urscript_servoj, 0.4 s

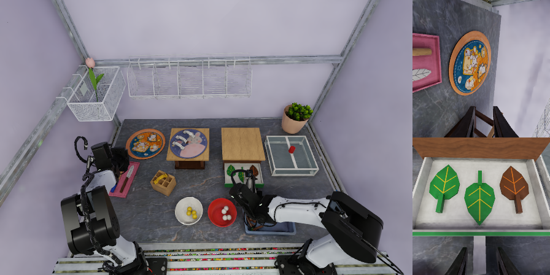R joints 51 88 36 -5 37 41, 280 -117 55, 73 -4 -68, -3 -100 2, 34. L joints 21 92 51 6 18 -79, 433 415 141, 84 0 -55, 55 1 84, 22. Camera -113 52 887, 64 0 -77, -2 -100 -1
servoj([0.8919, 1.5284, 0.6210, -0.0869, 0.6425, 0.7129]) # right
rq_move(162) # right
servoj([0.3712, 1.5982, 0.8899, 0.0993, 0.3153, -1.3763]) # left
rq_move(194) # left

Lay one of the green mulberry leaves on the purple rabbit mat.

servoj([0.8740, 1.4294, 0.7539, -0.3215, 0.6212, 0.7054]) # right
rq_move(193) # left
